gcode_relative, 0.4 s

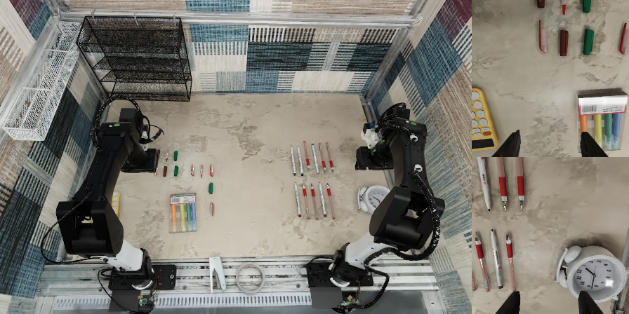R 303 -405 157, 13 0 -99, 0 -100 0, 49. L 302 304 154, 12 -1 -99, -1 -100 1, 50. Camera -142 30 980, 51 -2 -86, -2 -100 1

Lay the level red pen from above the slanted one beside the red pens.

T1 G91 G1 X0.0 Y0.4 Z0.5 A0.0 B0.0 C0.0 S49.6
T2 G91 G1 X-0.9 Y-0.1 Z-0.2 A0.0 B0.2 C-0.1 S50.4
